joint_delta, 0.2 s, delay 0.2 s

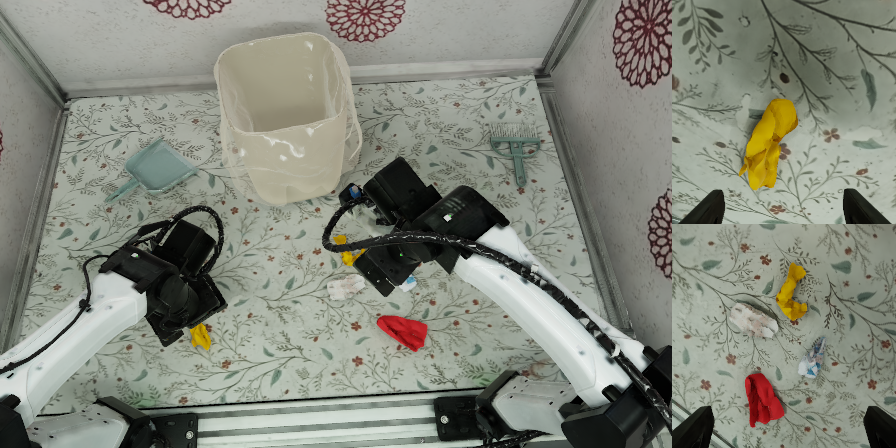R joints 35 80 77 -71 -2 -9, 238 -129 191, 25 19 -95, 70 -71 4, 89. L joints -28 79 48 -59 1 -61, 188 201 63, 2 -1 -100, 54 -84 2, 71. Camera -38 -37 888, 43 -2 -90, -6 -100 -1

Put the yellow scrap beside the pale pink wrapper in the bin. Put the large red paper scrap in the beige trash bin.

R531421286512502461501 L505502504486501499501
